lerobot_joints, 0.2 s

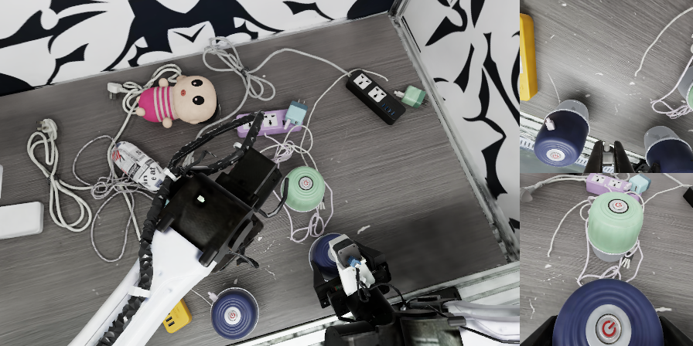R joints 81 53 31 -50 50 59, 154 -159 120, 79 8 -61, 17 -98 9, 82. L joints -51 111 111 -88 0 -79, 227 23 182, 0 0 -100, 48 -88 0, 10. Camera 147 -4 772, 30 -9 -95, -26 -96 1
{"right_j1.pos": 81.0, "right_j2.pos": 53.3, "right_j3.pos": 30.6, "right_j4.pos": -49.5, "right_j5.pos": 50.1, "right_j6.pos": 59.5, "right_grip.pos": 91, "left_j1.pos": -51.4, "left_j2.pos": 111.2, "left_j3.pos": 110.6, "left_j4.pos": -88.5, "left_j5.pos": 0.1, "left_j6.pos": -78.9, "left_grip.pos": 11}

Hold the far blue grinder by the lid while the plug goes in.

{"right_j1.pos": 85.1, "right_j2.pos": 54.3, "right_j3.pos": 32.6, "right_j4.pos": -39.4, "right_j5.pos": 52.2, "right_j6.pos": 53.2, "right_grip.pos": 46, "left_j1.pos": -51.4, "left_j2.pos": 111.6, "left_j3.pos": 110.6, "left_j4.pos": -88.4, "left_j5.pos": 0.1, "left_j6.pos": -78.9, "left_grip.pos": 0}
